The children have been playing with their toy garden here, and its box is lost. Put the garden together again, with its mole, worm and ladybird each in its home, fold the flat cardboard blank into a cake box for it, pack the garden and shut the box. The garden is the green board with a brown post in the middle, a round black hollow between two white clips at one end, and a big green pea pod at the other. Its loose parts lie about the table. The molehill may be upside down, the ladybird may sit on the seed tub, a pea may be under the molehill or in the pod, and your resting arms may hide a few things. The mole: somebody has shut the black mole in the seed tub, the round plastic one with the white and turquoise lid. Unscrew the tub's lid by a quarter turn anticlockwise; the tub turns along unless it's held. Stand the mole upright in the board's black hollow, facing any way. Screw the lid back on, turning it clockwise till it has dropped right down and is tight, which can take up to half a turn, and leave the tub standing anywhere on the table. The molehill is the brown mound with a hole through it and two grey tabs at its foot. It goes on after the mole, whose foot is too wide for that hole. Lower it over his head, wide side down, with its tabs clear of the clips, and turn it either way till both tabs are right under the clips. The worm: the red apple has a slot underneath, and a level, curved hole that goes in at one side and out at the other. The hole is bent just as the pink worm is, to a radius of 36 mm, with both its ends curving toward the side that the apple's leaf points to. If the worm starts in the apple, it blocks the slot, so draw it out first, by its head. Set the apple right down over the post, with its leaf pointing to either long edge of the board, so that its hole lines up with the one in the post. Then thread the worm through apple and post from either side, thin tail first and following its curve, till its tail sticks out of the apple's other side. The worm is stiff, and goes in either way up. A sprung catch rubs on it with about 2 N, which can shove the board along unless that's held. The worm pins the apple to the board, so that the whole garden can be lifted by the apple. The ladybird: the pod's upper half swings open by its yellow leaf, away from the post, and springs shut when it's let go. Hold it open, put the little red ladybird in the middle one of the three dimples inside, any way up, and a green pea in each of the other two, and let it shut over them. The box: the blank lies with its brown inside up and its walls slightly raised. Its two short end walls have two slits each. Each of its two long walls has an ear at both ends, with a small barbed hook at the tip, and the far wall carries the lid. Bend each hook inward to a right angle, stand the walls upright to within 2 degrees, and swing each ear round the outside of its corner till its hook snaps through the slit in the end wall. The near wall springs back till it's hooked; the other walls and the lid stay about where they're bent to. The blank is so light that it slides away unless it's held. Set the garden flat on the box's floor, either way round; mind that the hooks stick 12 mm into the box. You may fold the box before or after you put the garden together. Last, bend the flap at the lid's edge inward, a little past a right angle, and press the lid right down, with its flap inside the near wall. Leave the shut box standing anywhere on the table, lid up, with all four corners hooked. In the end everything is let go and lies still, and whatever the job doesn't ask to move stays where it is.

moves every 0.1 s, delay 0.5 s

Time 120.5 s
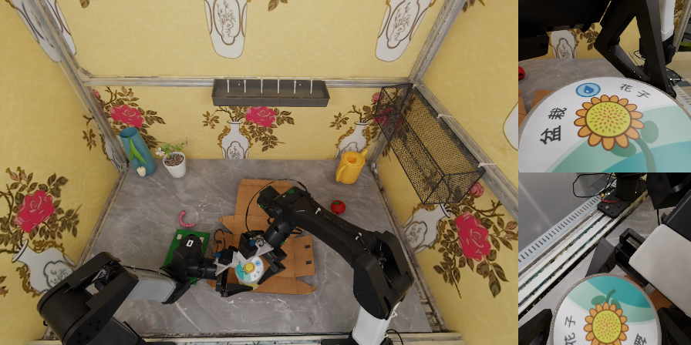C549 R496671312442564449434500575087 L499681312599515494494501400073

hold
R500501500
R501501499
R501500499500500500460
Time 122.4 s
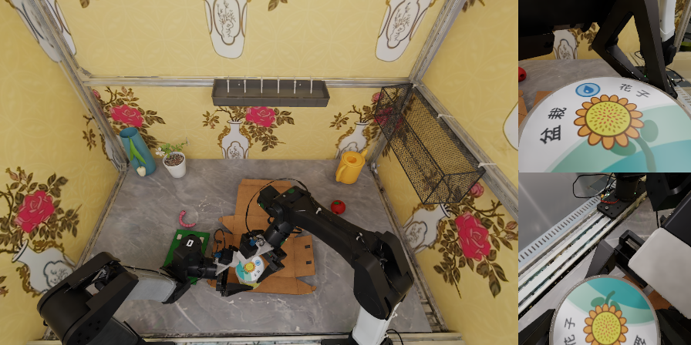C549 R495670312442564450434499575080 L500681312599514494494502400073

R500498498 L498508498
R500498498 L497508498
R500498498 L497508498
L497508498
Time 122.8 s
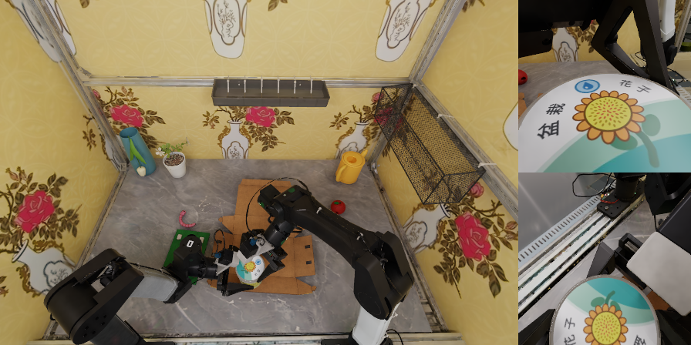C549 R496669312442564450434499575080 L500682313599513494493503400073

L498507498
R498500502 L499504498
R498501503
R498501502
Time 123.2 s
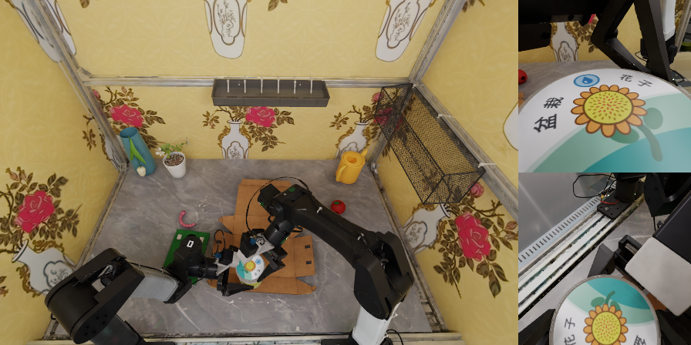C549 R496669312442564449434500575080 L500682313599513494494503400073

R498502502
R498502502
R498502502
R498502502 L494500496500502500490
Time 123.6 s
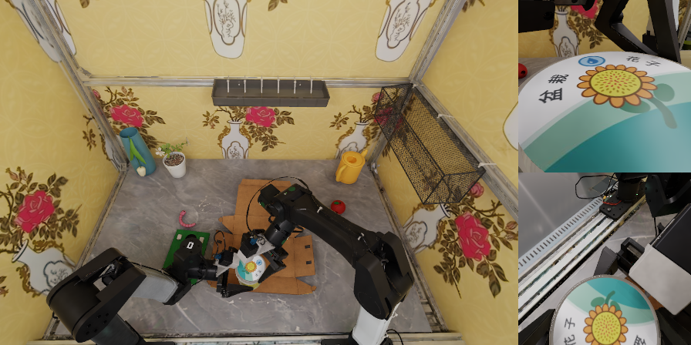C549 R496668311443564449434501575080 L499684313599515495495501400073

R499502501 L487501492500504500490
L478502489500504500490
L472500487501504499490
L469500486501504499490
L469501484501505499490
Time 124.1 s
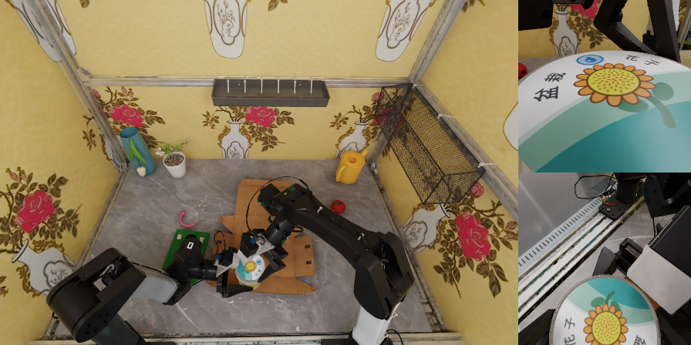C549 R496668312443564449434500575080 L499684312599515495495501400073

L468499497499500500490
L467497510497495501490
L475497511496495501490
L477497515497494501490
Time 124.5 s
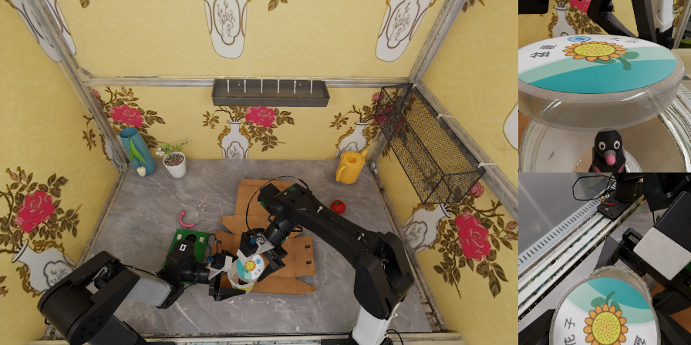C549 R496668312442564450434499575080 L492685310599515496496500400073

L478495519498493500490
L475490527501490499490
L480488523503492498490
L480488523503493498490
